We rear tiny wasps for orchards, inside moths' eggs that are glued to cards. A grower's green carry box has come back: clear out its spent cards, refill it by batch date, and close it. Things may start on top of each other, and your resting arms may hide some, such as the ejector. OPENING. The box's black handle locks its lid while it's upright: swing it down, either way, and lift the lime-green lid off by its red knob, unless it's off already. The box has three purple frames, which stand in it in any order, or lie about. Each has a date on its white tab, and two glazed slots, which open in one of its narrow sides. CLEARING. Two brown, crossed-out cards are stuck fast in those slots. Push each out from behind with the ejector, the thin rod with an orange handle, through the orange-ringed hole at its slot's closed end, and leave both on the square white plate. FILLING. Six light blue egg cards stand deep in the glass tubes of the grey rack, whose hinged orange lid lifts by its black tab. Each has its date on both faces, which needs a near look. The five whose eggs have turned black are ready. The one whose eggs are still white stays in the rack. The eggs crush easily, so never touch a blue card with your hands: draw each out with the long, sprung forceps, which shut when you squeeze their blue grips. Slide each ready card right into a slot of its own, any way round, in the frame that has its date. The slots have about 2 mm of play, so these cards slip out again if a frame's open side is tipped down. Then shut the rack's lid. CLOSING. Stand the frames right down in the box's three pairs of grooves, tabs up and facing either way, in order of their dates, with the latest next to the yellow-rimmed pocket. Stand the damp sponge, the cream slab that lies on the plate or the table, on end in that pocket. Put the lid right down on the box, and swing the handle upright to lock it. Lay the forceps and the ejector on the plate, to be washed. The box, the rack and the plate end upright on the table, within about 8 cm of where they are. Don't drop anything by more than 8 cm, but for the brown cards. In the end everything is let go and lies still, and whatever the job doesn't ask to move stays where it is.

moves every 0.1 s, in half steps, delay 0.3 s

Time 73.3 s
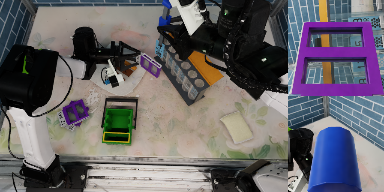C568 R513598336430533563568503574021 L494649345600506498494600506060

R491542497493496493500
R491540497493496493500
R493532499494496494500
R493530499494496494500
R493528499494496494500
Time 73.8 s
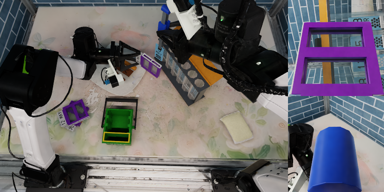C568 R513601336430534563567504574021 L494649345600506498494600506060

R493526499494496494500
R493526499493496496500
R493526499493496496500
R493524499493498496500
R496520499496498496500
R497514497
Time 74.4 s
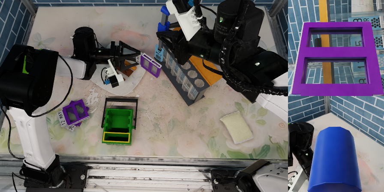C568 R512602336429534562567504574021 L494649345600506498494600506060

R500508497
R500506497
R500504497
R500504497
hold
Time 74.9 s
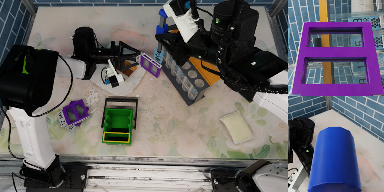C568 R512604336429536561566503575021 L494649345600506498494600506060

hold
hold
hold
hold
R503504500504500507500
R506508497509498511500
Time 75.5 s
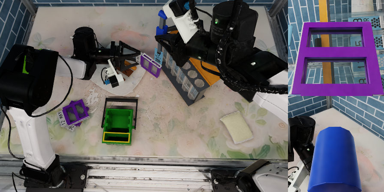C568 R512605336429537560566504575021 L494649345600506498494600506060

R508504497512498517500
R506478500514498517500
R506476500510500513500
R504476501504500510500
R506476500503502508500
R506476500503502508500
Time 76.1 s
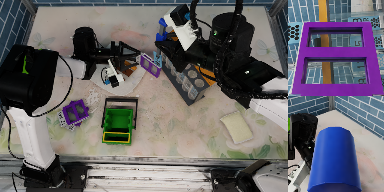C568 R511609335427532560564503577021 L494649345600506498494600506060

R506476500503502508500
R506476500504502507500
R503478500504500507500
R503482500
R501492501
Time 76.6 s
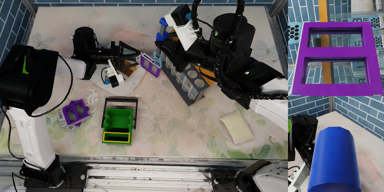C568 R512608335426531560565505576021 L494649345600506498494600506060

hold
hold
hold
hold
R499502504
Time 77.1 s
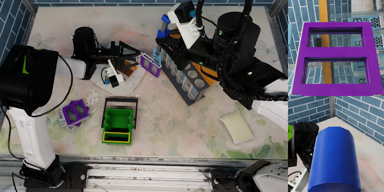C568 R512606335425528561564505577021 L494649345600506498494600506060

R499500507
R497502511
R497502514
R497502514
R496502513
R495502511
R495504511
R496500510
R497492506
R499486504
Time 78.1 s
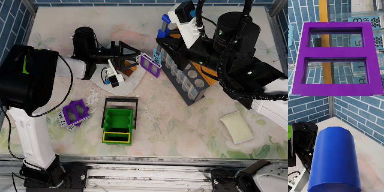C568 R512607335426529561564506576021 L494649345600506498494600506060

R499488501
R500494500
hold
hold
hold
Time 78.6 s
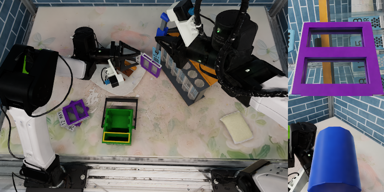C568 R511606336426528561564505576021 L494649345600506498494600506060

R499506501
R499512504499500499500
R497518506496500499500
R496524507
R496524507494500497500
R496524507
R499524504
R500526503498500496500
R500530500
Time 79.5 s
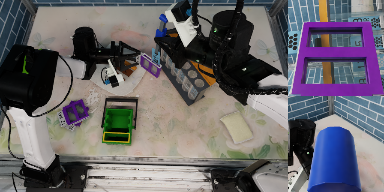C568 R511609337426530560564506576021 L494649345600506498494600506060

R503538497500502494500
R501544496500502494500
R503550494498502493500
R503556494498502493500
R503558497497504494500
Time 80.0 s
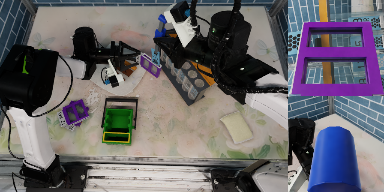C568 R511610338426529560564505577021 L494649345600506498494600506060

R503556497497504494500
R504554498496504493500
R503550497496504493500
R503554497493504493500
R503560497491504492500
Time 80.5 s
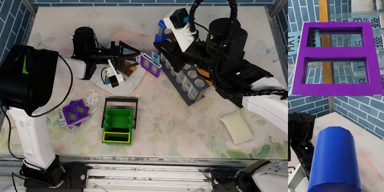C568 R511613338426529560564505577021 L493649345600506498494600506060

R504566496490504490500
R504566496490504490500
R506564494490504490500 L501498496
R506564494487504490500 L501498496
R504564493487502490500 L501498496
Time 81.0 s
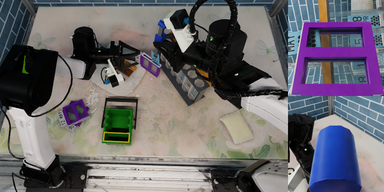C568 R510614338425527561564504577021 L493649346600506499494600506060

R504566493486504489500 L501498496
R506564494486504489500 L501498496
R506564494486504489500 L501498496
R506562494486502489500 L501496496
R506558494484502488500 L501494496
